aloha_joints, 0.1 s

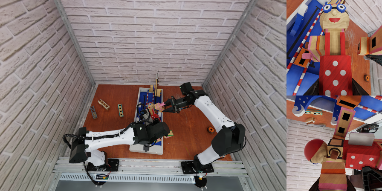R joints 12 92 85 -62 -58 101, 286 -77 260, -7 87 -49, -97 -17 -16, 31. L joints -75 85 72 -40 -42 -88, 208 -23 231, 76 -26 -60, 19 -79 58, 46. Camera -118 50 890, 63 1 -78, 2 -100 1
[-1.308, 1.489, 1.265, -0.697, -0.736, -1.530, 0.50, 0.205, 1.612, 1.475, -1.090, -1.015, 1.769, 0.34]

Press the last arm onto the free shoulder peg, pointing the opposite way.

[-1.303, 1.499, 1.286, -0.690, -0.689, -1.540, 0.00, 0.205, 1.612, 1.475, -1.090, -1.015, 1.769, 0.00]
